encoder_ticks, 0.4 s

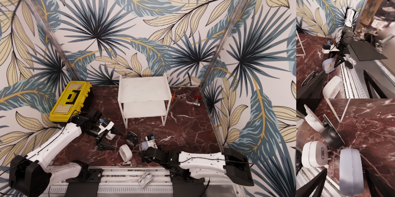R joints 76 58 22 -12 20 49, 125 -62 76, 47 51 -72, 40 -85 -34, 86. L joints -19 69 51 -66 78 65, 125 88 247, -33 -92 -19, -91 26 32, 86. Camera -104 -67 889, 62 -1 -78, 0 -100 1
2908,2713,2293,1916,2272,2611,86,1828,2832,2633,1296,2938,2793,86

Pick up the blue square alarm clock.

2902,2725,2273,1938,2268,2598,71,1828,2832,2633,1296,2938,2793,86
